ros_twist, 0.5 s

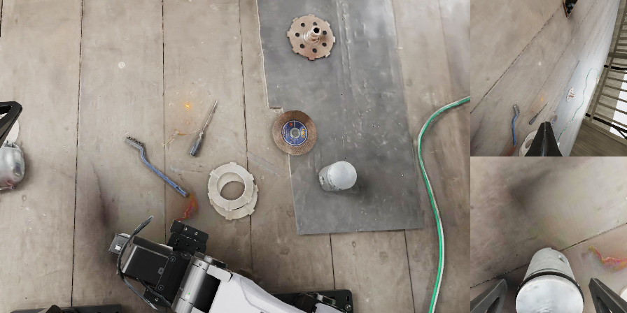R 116 41 49, 8 20 -98, 92 -40 0, 91. L 364 277 184, 67 -46 -59, 48 -34 81, 0. Camera 178 21 767, 18 -15 -97, -3 -99 15

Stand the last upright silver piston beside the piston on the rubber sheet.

right_twist: {linear: {x: -0.001, y: -0.001, z: 0.001}, angular: {x: 0.00, y: 0.01, z: 0.00}}
right_gripper: {position: 0.088}
left_twist: {linear: {x: 0.000, y: 0.000, z: 0.001}, angular: {x: 0.00, y: 0.00, z: 0.00}}
left_gripper: {position: 0.000}
